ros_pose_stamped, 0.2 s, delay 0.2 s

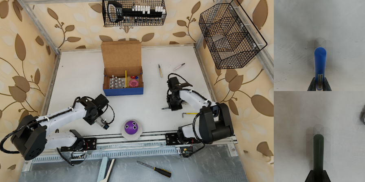R 193 -267 32, 2 1 -100, -99 -15 -2, 11. L 155 225 32, 17 20 -97, -75 66 1, 11. Camera -141 -33 889, 48 -2 -88, -6 -100 -1
right_pose: {position: {x: 0.1934, y: -0.2666, z: 0.0319}, orientation: {x: -0.758, y: 0.652, z: -0.006, w: 0.009}}
right_gripper: {position: 0.0110}
left_pose: {position: {x: 0.1545, y: 0.2247, z: 0.0320}, orientation: {x: -0.410, y: 0.903, z: 0.057, w: 0.118}}
left_gripper: {position: 0.0108}

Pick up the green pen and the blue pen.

right_pose: {position: {x: 0.2504, y: -0.2999, z: 0.0390}, orientation: {x: -0.833, y: 0.553, z: -0.005, w: 0.005}}
right_gripper: {position: 0.0047}
left_pose: {position: {x: 0.1704, y: 0.1895, z: 0.0400}, orientation: {x: -0.529, y: 0.838, z: 0.068, w: 0.111}}
left_gripper: {position: 0.0041}
